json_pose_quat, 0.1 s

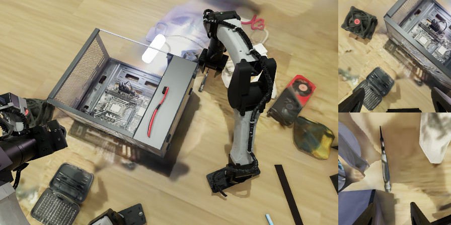R 404 -306 92, -13 5 -99, -71 -70 6, 49. L 275 265 319, 47 -3 -88, -3 -100 2, 93. Camera 57 10 803, 32 -12 -94, -36 -93 0
{"right": {"position": [0.404, -0.306, 0.092], "rotation": [0.001, 0.918, -0.389, -0.071], "gripper": 0.049}, "left": {"position": [0.275, 0.265, 0.319], "rotation": [0.011, 0.970, -0.013, 0.243], "gripper": 0.093}}

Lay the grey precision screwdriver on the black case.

{"right": {"position": [0.417, -0.311, 0.090], "rotation": [-0.018, 0.925, -0.376, -0.051], "gripper": 0.050}, "left": {"gripper": 0.094}}
